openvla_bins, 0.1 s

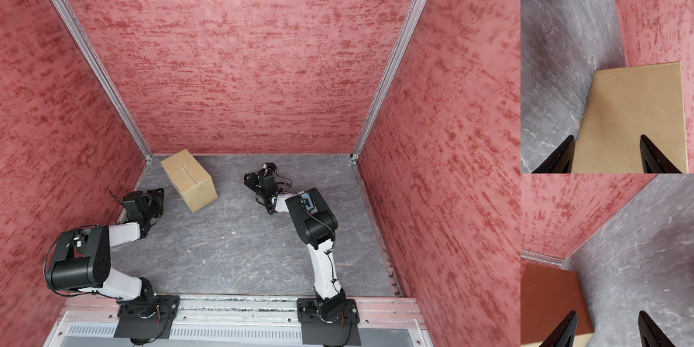R -45 28 1013, -49 -31 82, 65 50 57, 57. L -430 98 952, -1 -39 92, 22 -90 -37, 59. Camera 878, -3 -65 -76

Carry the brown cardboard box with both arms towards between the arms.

118 125 132 125 120 129 144 128 128 130 129 129 123 144
